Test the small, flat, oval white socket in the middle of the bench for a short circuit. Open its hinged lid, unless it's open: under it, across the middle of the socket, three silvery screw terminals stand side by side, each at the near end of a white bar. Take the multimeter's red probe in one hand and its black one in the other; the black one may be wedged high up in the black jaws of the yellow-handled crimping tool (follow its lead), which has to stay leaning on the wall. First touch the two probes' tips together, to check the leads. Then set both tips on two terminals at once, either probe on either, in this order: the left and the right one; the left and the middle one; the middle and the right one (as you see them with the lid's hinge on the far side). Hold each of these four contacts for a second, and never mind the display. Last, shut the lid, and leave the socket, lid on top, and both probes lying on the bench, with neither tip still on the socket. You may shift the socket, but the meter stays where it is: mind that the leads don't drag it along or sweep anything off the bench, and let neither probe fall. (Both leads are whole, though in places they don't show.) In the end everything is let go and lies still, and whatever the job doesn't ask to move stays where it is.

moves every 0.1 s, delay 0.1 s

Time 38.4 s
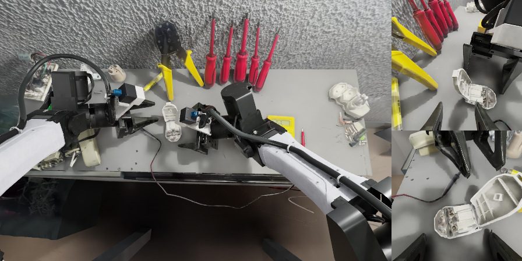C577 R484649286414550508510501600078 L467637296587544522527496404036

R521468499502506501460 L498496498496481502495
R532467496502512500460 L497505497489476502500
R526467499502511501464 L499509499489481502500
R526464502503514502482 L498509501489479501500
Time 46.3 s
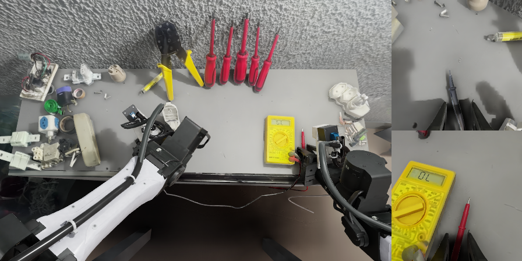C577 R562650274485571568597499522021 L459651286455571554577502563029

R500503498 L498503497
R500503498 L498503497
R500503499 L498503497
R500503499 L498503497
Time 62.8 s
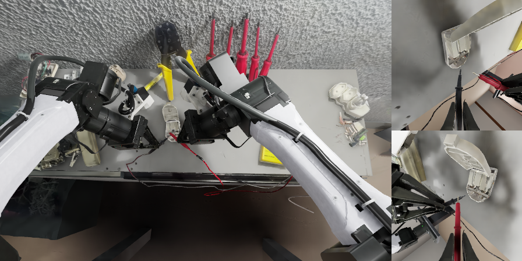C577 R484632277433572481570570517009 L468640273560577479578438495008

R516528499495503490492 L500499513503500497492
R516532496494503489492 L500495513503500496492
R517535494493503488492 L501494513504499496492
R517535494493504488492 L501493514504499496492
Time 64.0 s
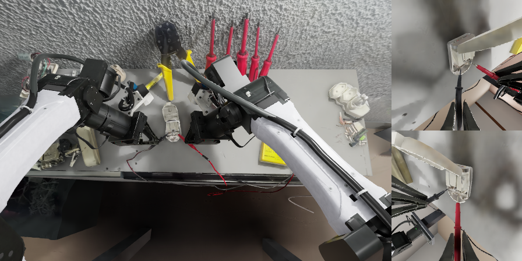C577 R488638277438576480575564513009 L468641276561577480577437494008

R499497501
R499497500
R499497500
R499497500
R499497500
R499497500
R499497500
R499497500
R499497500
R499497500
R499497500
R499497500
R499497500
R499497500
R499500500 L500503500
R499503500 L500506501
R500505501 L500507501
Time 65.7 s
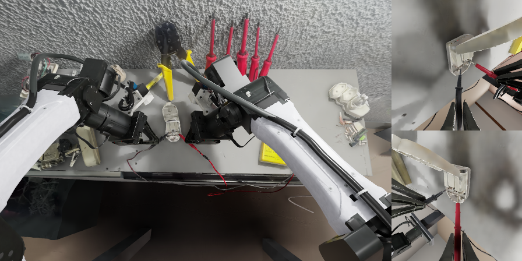C577 R488639277439577480576564513009 L468641276561576480577437494008

R500506501500500499493 L500507500
R501506501 L500506501
R501507502 L500505501
R500507502 L499504501
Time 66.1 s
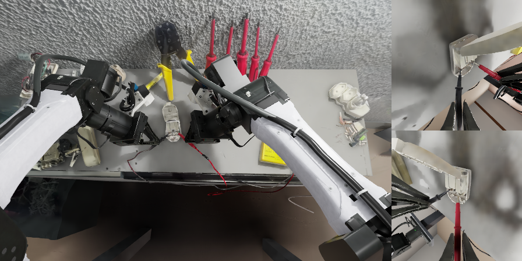C577 R488639278438576481576564514009 L468642276561576479577437495008

R500507502 L499503501
R500506502 L500502501
R500506502 L500502501
R500507502 L500502501
R500506502 L500502501
R500506502 L500502500
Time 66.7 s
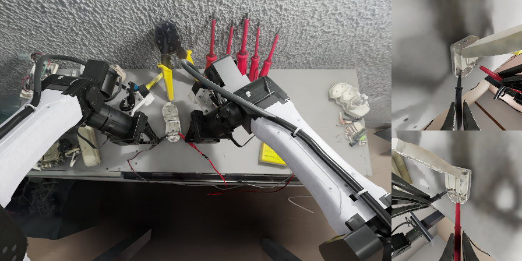C577 R488639278438576481575564514009 L468643277561576479577436494008

R501506501 L500502499
R501504501 L500502499
R501502500 L500502498
L499502498
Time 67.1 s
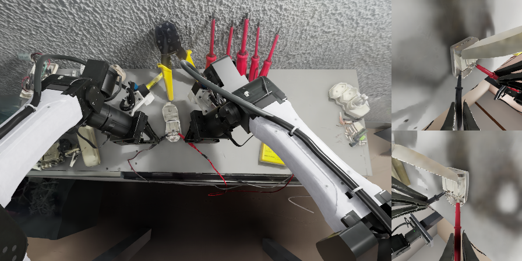C577 R488640278439577480576564513009 L468643277561576480577436494008

L499502498
L499502498
L499502498
L499502498
L499502498
L500502498
L500502498
L499502498
L499502498
L500501498
L500501498
L499501498
L499501498
L499501498
L499501498
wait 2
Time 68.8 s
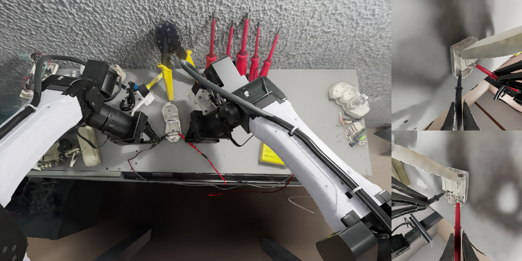C577 R488640278439577480576564513009 L468643277562576480576436494008

hold
hold
hold
hold
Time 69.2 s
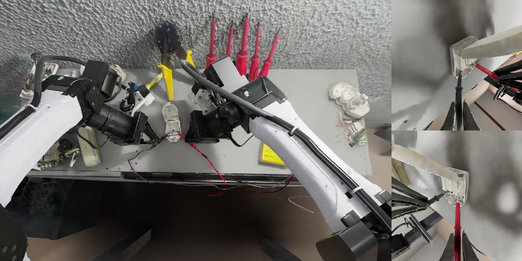C577 R488640278439577480576564513009 L468643277562576479576436494008

hold
hold
hold
R500494500501500500493
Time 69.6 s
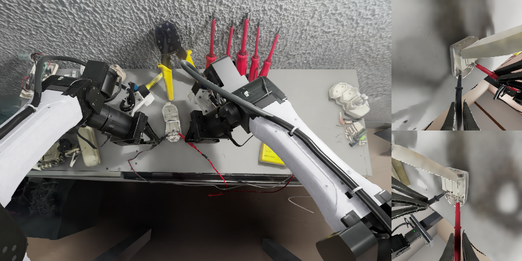C577 R488640278439577480576564513009 L468643277562576479576436494008

R500488500502500501493
R500485500
R499483499502500502493
R498484498501500503493
R496486497500499504493
R495489498500499505493
R494490498500499506493
R494493499500499505493
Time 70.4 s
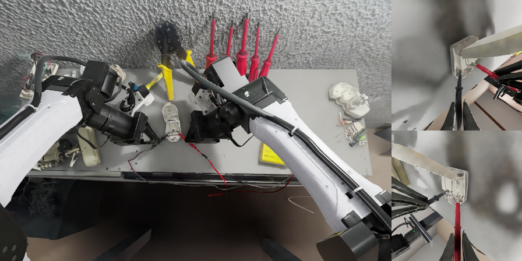C577 R488640278439577481576564513009 L468643277562576479576436494008

R495494499500499504493
R496494499500499503493
R496494499500499503493
R496494499500499503493
R496494499500499503493
R496494499500499503493
R496494499499499503493
R496494499499499503493
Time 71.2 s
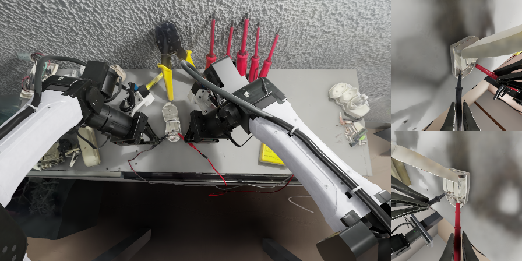C577 R487640278438576480575565513009 L468643277562576479576436494008

R496494500
R497495500
R498496501
R499498501
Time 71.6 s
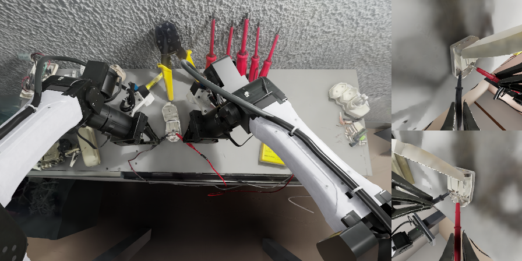C577 R487639278436574480573567513009 L468643277562576479576436494008

hold
hold
R500502500
R500503500
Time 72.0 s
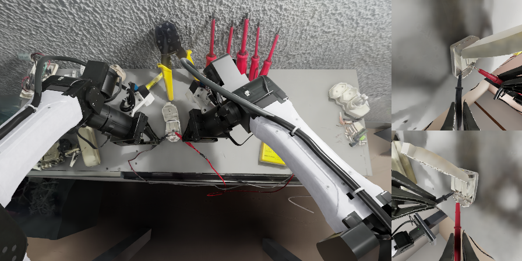C577 R486638278436574480573567514009 L468643276562576479577436494008

R500503500
R501503499
R501503500
R500503500
R500503499
hold
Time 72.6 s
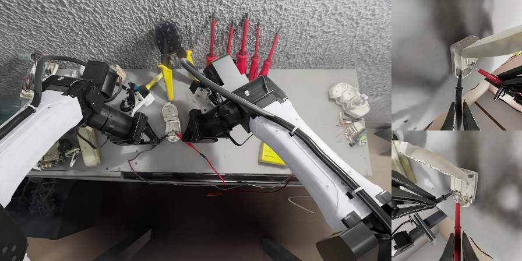C577 R486638278436574480573567514009 L468643276562576479577436494008

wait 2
R501503500
R500505500
R500507500
R500508500
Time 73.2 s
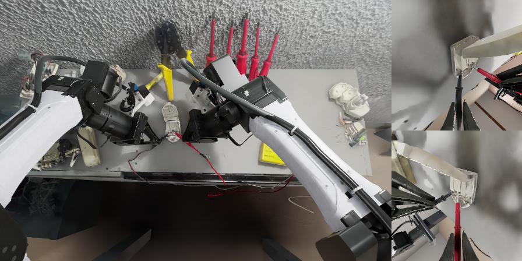C577 R486638278436574480573567514009 L468643276562576479577436494008

R501509500
R501510500
R501508500
R500505501
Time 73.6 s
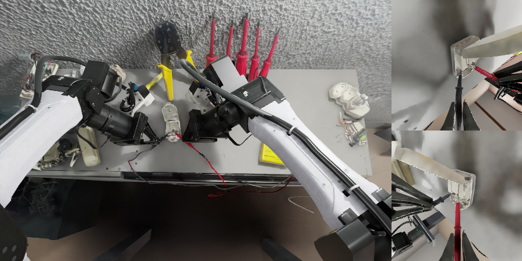C577 R486640278436574480573567514009 L468643276562576479577436494008

R500504501
R500504501
R500503501
R500503501
R500503501
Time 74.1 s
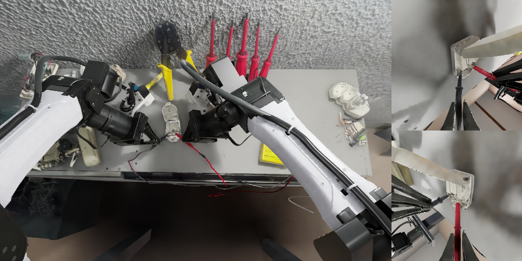C577 R486640278436574479573567514009 L468643276562576479577436494008

R500502501
R501502500
R501502500
R501502500
R501502500
R501502500
R501502500
R501502500
R501502500
R501502500
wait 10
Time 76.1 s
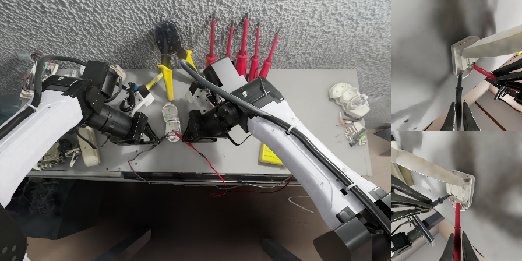C577 R486641279436574479573567514009 L468643276561576479577436494008

hold
hold
hold
hold
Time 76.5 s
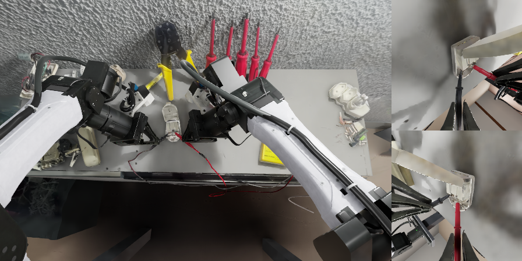C577 R486641279436574479573567514009 L468643276561576479577436494008

hold
hold
hold
hold
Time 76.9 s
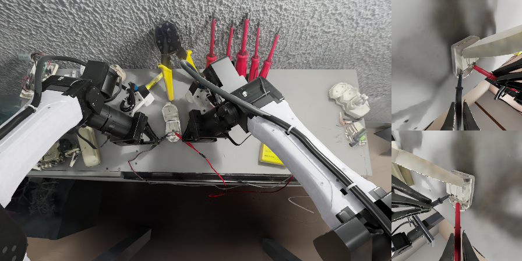C577 R486641279436574479573567514009 L468643276561576479577436494008

R500495500501501500493 L501494501501500500492
R500489500502501501493 L501488501502500500492
R502485498 L502485502503500499492
R503482497 L503483501503500498492
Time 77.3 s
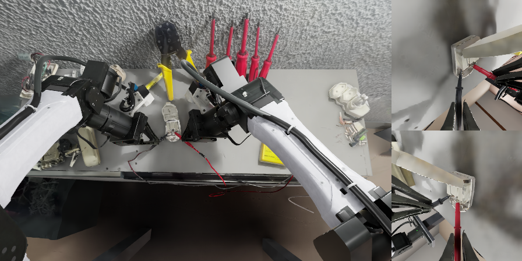C577 R486641279435573480572568514009 L467643276560577479578438494008

R506481495500501498493 L507485501502499495492
R508481494499501498493 L510487501501499493492
R508481495499501498493 L512490501500499491492
R508483496499501498493 L513492501499499490492
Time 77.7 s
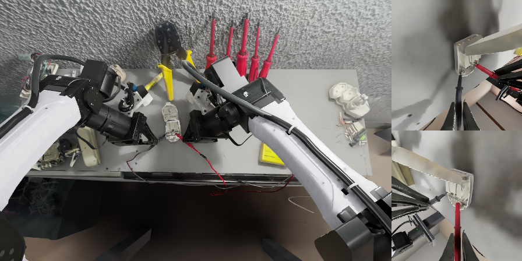C577 R486641278435573479572568513009 L467643276559578480579439494008

R506485498 L513494501499500491492
R504487501 L511497502499500492492
R504487501 L510497502500500492492
R503487501 L510497502500500493492
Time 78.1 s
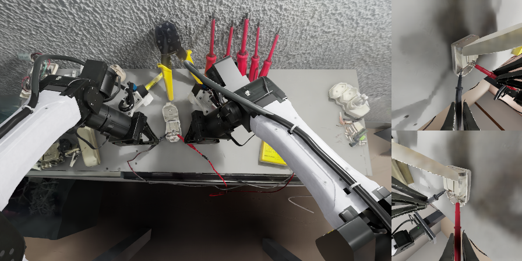C577 R487640277436573477573568511009 L468642276561577480578437495008

R503487501 L510497502499500493492
R503487501 L509498501499500493492
R503487501 L509497501499500493492
R503487501 L510497501499500493492
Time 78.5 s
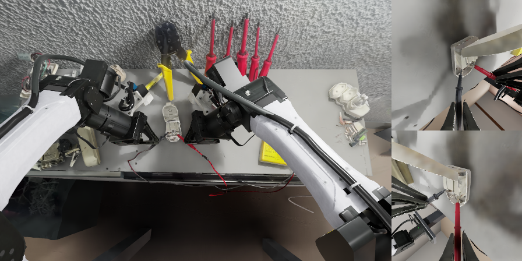C577 R488640277436573477573568511009 L468642277562576480577436495008

R503487501 L508498501499500494492
R501488503503501500493 L506497502500500495492
R500489503503501501493 L504498502501500497492
R499489502 L502498502
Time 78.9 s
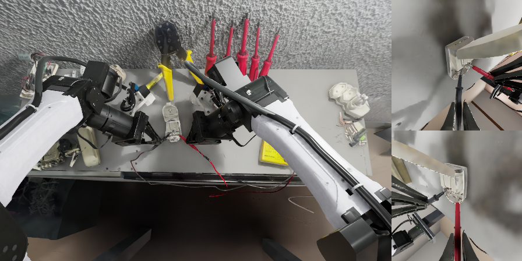C577 R489640277438575478575566511009 L470642277565573479574433496008

R499490500
R497491499
R496492498
R496495498
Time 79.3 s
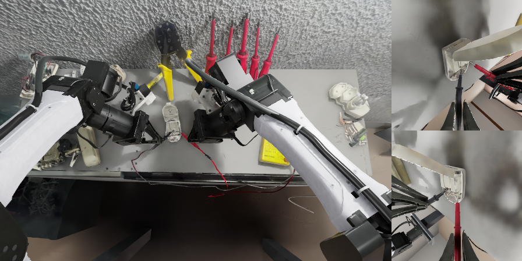C577 R490639278438576480576564512009 L470642277566572480573432496008

R496496498
R496497498
R497498499
R498498499
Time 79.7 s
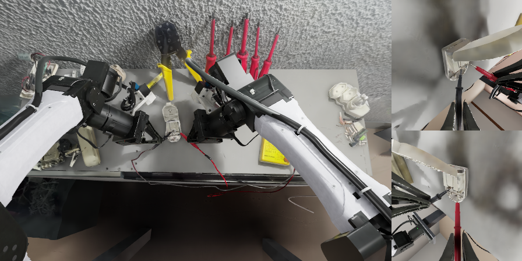C577 R489638278437575479575565511009 L470642277566572480573432496008

R498499499
hold
hold
hold
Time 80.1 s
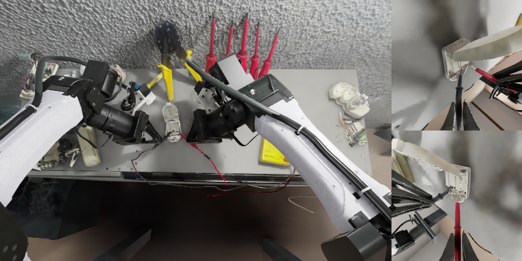C577 R489638278436574479574566511009 L470642277566572480573432496008

R500503500 L500502500
R500506501 L500504500
R500507501499500499493 L499504500499500501492
R500508501 L499506499
R500509502 L500507499498500500492
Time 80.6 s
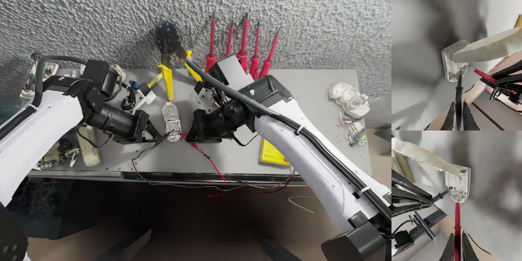C577 R489638278436574479574567511009 L470642278566572481573432495008

R499510502 L500507499
R499511502 L500508499
R499511502 L500508499
R499510502 L500507500
R499511502 L500507499
R499511502 L501506499
R499510502 L501505499
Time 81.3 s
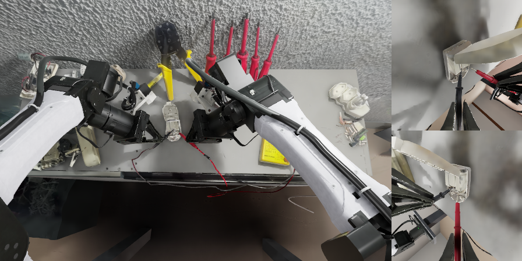C577 R489638278436574479574567512009 L470642278566572480573432495008

R500510501 L500505500
R501509500 L500504500
R501505500 L500502500
hold
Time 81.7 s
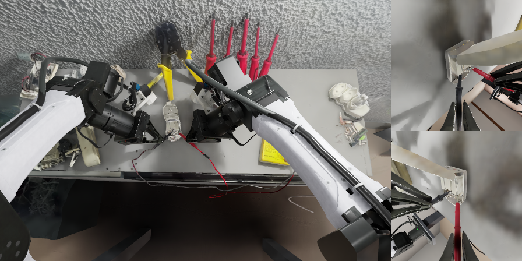C577 R488640278437574479574566511009 L470643277566572480573432495008

hold
hold
hold
hold
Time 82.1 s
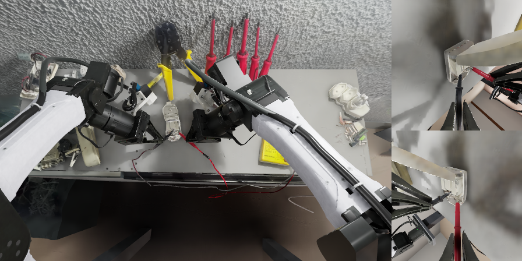C577 R488640278436574479574566511009 L470643278567572480572431496008

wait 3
R500502500 L500501501
R501503500 L500500501
R501502499 L500500501500500500492
R501503499
R501503499 L500501500
R501502499 L500502500
R501502499
R501503499
R501502499
R501503499
R501502499
R501502499
R501502499
R501502499
R501502499
R501502499
R501502499
R501502499
R501502499
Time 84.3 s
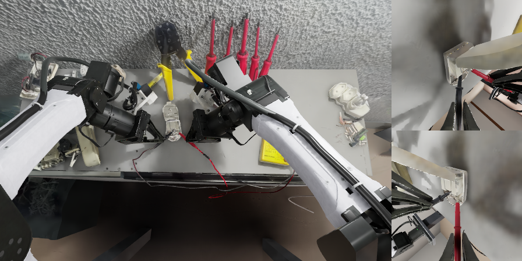C577 R488640278436574479574567511009 L471643278567571479572431496008

R501502499
hold
hold
hold
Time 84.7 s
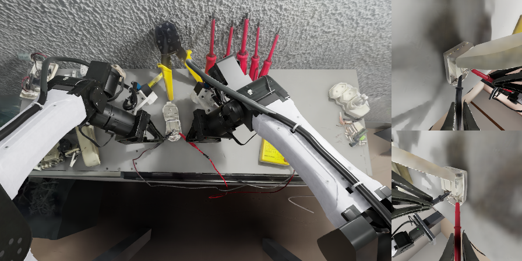C577 R488640278436574478573567511009 L471643278567571479572431496008

hold
hold
hold
hold
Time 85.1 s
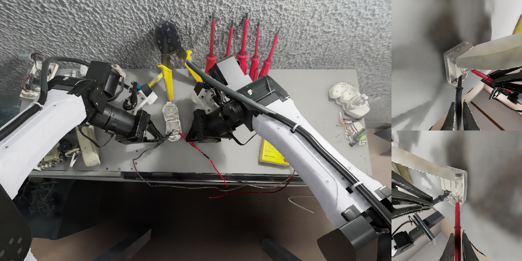C577 R488641278436574478573567511009 L471644278567571479572431496008

hold
hold
hold
hold
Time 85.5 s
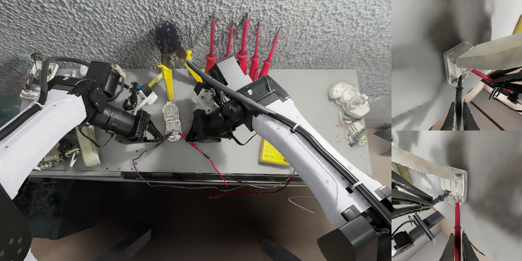C577 R488641278436574478573567511009 L471644278567571479572431496008

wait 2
R500494500501500499493 L500494501502500500492
R500488501502500500493 L501488501503499499492
R500483501 L501483500503499499492
R500478500503500501493 L501479499503499499492
R501475498502501501493 L500476496
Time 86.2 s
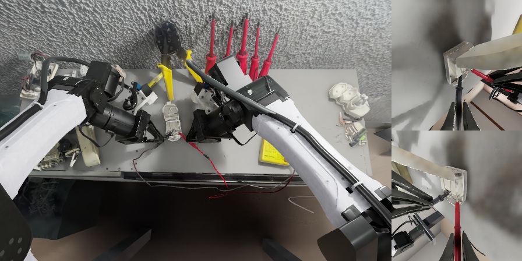C577 R489641278436574478574567511009 L471644278567571479572431496008

R501473497 L499473494502500499492
R508472495507502498493 L496471490505495504492
R515472494512505495493 L495471487509491508492
R518473502518507492493 L493473490511487512492
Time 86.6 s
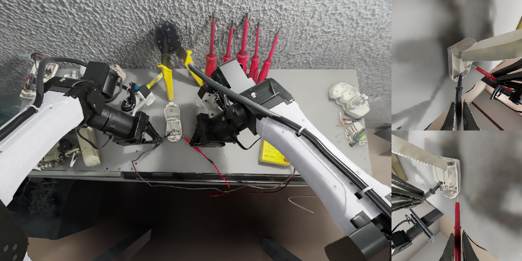C577 R492641275440577479577563510009 L469642277565574482575434495008

R517472510520508492493 L494479493509485514492
R515474516522508491493 L493487496507483515492
R516478516521508490493 L491493497507482515492
R516481516521508490493 L490493499508481516492
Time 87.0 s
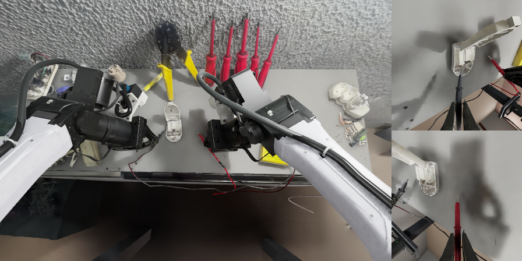C577 R501641276451587497586549513009 L468639277554584500584446498008

R516480517521508490493 L490492500508481516492
R516480518522508490493 L490492502509481516492
R516479519522509490493 L489493503510481516492
R516480520522509489493 L488494504510481516492
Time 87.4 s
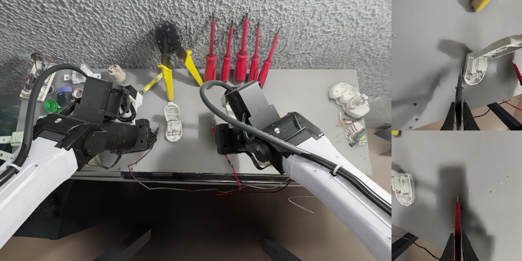C577 R509644279467592519594531513009 L466641279534592518593464508008

R516480520522509489493 L487495504511481517492
R517481521523508489493 L486494506512481517492
R518481522523509490493 L485494506512480517492
R518484522523509489493 L484494508513480516492
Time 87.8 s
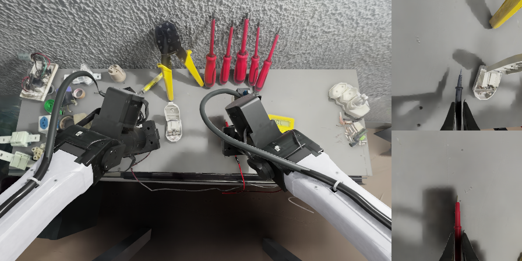C577 R516646283482591536598516510009 L464643281516594529596478518008

R518487522522509489493 L484496508513480517492
R510493518519507490493 L484503507512480517492
R504498513516506491493 L485509506511480518492
R500499511511504495493 L488513505511481517492
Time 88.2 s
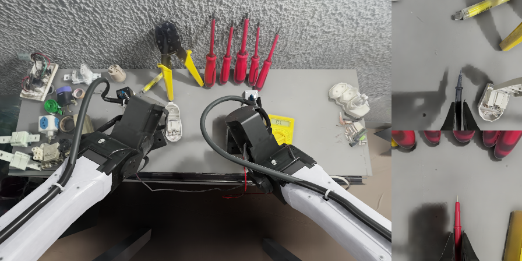C577 R522649287497584554600502503009 L462645285494591541594492532008

R498503509506502498493 L492511505511482516492
R497501508503501500493 L494506506510487510492
R496500505 L493504506507491505492
R495500504501499501537 L494503502503494501540
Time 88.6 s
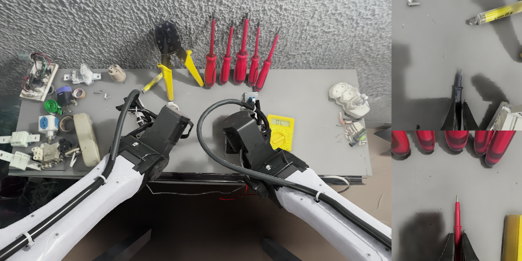C577 R523649289502580560600497500009 L461650286474584548590503544008

R494500504501499501537 L495502498500497500540
R494499504501499502523 L497500498500498499529
R492498503501498502500 L499500497499499498506
R492498503 L500501497
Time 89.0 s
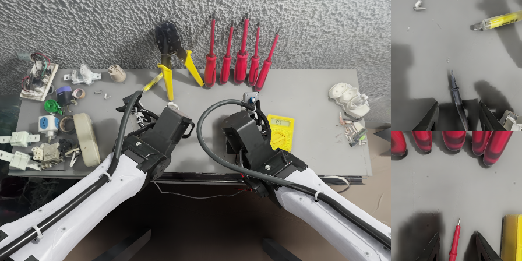C577 R524650289503580560600496500044 L460651287470582549588504547050

R493498502 L500501497
R493498502 L500500497
R494498502 L500500497
R493492501 L501494497
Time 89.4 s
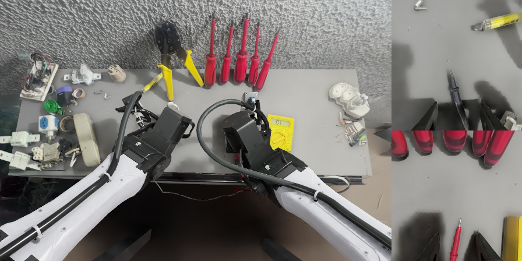C577 R523650290503579561600497500044 L460651287471582549588503548051

R493485499 L501487496
R493479499 L502480497
R493473500 L503474498
R493467501502499503500 L505468502503501498500
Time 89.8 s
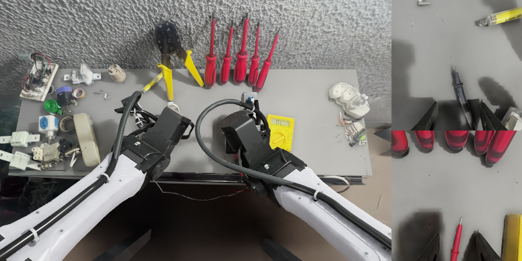C577 R523650289503581559600495501044 L459651285470584545588506548052

R494461502503499503500 L507463506505501497500
R493461504505499504500 L508465510507500497500
R492462507507500505500 L508470510508500497500
R492465508507500505500 L506477508507500498500
